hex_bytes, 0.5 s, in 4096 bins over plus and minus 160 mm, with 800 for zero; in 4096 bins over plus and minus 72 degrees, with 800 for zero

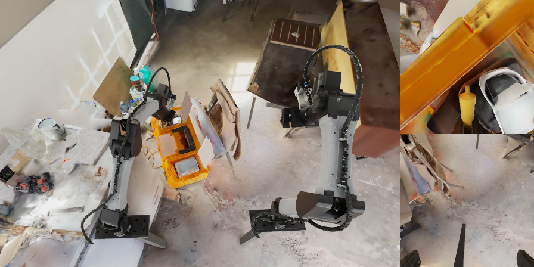R 320 616 429, 0 90 44, 100 -1 3, 93. L -195 918 657, 7 96 25, 93 3 -38, 9. Camera 926, -2 85 53, 100 3 0

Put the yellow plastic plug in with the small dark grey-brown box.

8008008008008008000008128007F9807807801BD6
